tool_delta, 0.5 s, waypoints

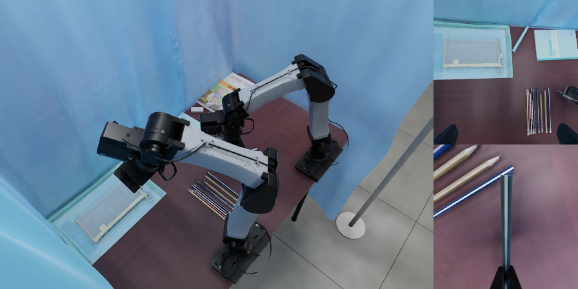R 37 930 654, 0 100 0, -33 0 94, 6. L -190 668 443, -30 85 43, 66 -14 74, 94. Camera 1005, -1 80 60, 100 1 0

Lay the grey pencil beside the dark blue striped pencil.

R533444524500500618494 L500500500500500500501
